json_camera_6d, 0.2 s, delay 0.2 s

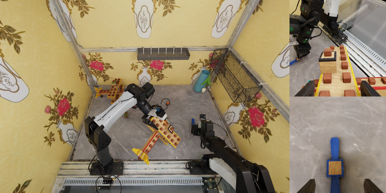R 388 224 882, 11 -10 99, 99 8 -10, 63. L 83 142 641, 67 73 16, -64 67 -38, 62. Camera 882, -2 -65 -76
{"right": {"position": [0.388, 0.224, 0.882], "rotation": [0.069, -0.991, -0.112, 0.991, 0.081, -0.105], "gripper": 0.063}, "left": {"position": [0.083, 0.142, 0.641], "rotation": [0.383, -0.145, -0.912, -0.640, 0.670, -0.375], "gripper": 0.062}}

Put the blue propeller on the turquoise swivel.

{"right": {"position": [0.382, 0.229, 0.884], "rotation": [0.068, -0.994, -0.090, 0.994, 0.076, -0.083], "gripper": 0.064}, "left": {"position": [0.082, 0.142, 0.641], "rotation": [0.383, -0.145, -0.912, -0.641, 0.670, -0.376], "gripper": 0.021}}
